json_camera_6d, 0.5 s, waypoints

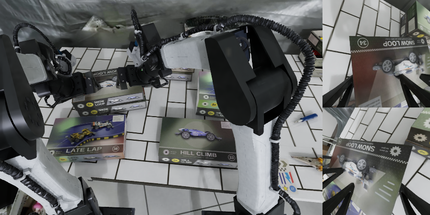R -102 -80 685, -55 23 80, 80 -13 59, 94. L -253 -57 670, 26 4 97, 94 -25 -24, 94. Camera 558, -1 -64 -77
{"right": {"position": [-0.102, -0.080, 0.685], "rotation": [-0.239, -0.964, 0.117, 0.798, -0.126, 0.590], "gripper": 0.094}, "left": {"position": [-0.253, -0.057, 0.670], "rotation": [-0.229, -0.968, 0.101, 0.939, -0.247, -0.240], "gripper": 0.094}}

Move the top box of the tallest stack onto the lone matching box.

{"right": {"position": [-0.124, -0.069, 0.694], "rotation": [-0.243, -0.967, 0.073, 0.751, -0.139, 0.646], "gripper": 0.094}, "left": {"position": [-0.222, -0.048, 0.679], "rotation": [-0.204, -0.974, 0.098, 0.907, -0.225, -0.356], "gripper": 0.094}}
